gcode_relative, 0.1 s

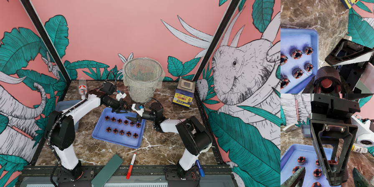R 321 12 169, 30 95 -13, 95 -27 17, 80. L 325 21 173, -6 -79 -61, -8 -61 79, 35. Camera -125 -23 900, 63 -4 -77, -1 -100 4

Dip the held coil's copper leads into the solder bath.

T1 G91 G1 X0.0 Y0.0 Z0.0 A0.0 B0.0 C0.0 S75.8
T2 G91 G1 X0.0 Y0.0 Z0.0 A0.0 B0.0 C0.0 S22.0
